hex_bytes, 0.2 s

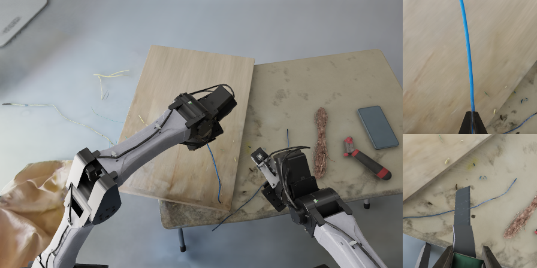R 196 777 254, -2 86 51, 76 -32 57, 31. L 4 798 393, 7 95 29, 88 -20 44, 2. Camera 904, 0 89 45, 100 0 0

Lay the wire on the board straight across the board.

800800800800800800FFF8AC7947DA84B866652FFF
